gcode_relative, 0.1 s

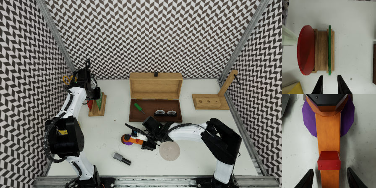R 212 57 23, 6 49 -87, 99 -13 -1, 56. L 443 346 175, 48 3 -87, 5 -100 -1, 25. Camera -119 57 879, 63 1 -77, 0 -100 -2

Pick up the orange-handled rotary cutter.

T1 G91 G1 X0.0 Y0.0 Z0.0 A0.0 B0.0 C0.0 S15.4
T2 G91 G1 X0.0 Y0.0 Z0.0 A0.0 B0.0 C0.0 S24.8
